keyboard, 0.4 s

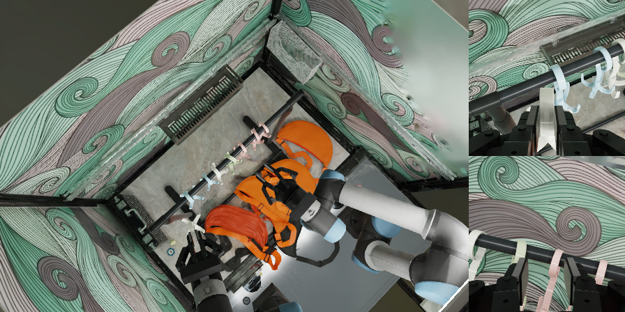R 92 952 108, -77 -10 63, 64 -21 74, 30. L -110 863 -82, -31 66 68, 94 9 34, 12. Camera 1645, 0 99 17, 100 0 0

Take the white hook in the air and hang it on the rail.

R> a2 f6 w1 k5 e3 j2 x1 L> a12 f20 w16 i2 q11 x12
